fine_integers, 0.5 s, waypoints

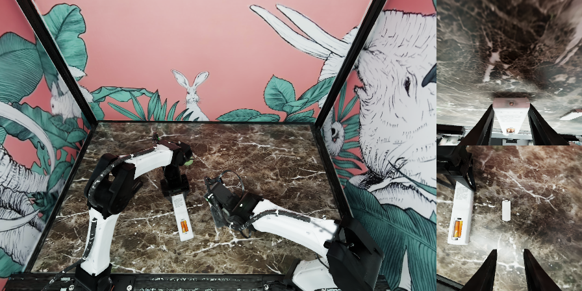R 220 -78 104, 43 18 -88, 37 -93 0, 39. L 310 99 19, -25 -6 -97, 31 -95 -2, 48. Camera -122 -56 882, 63 0 -77, 0 -100 1
21967,-7840,10438,-29072,-5645,-7228,3911,31006,9884,1939,30594,4918,-4020,4824

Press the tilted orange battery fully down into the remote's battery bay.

21534,-8139,10671,-29030,-5797,-7152,3995,31752,7657,3348,30869,1457,-3457,3742
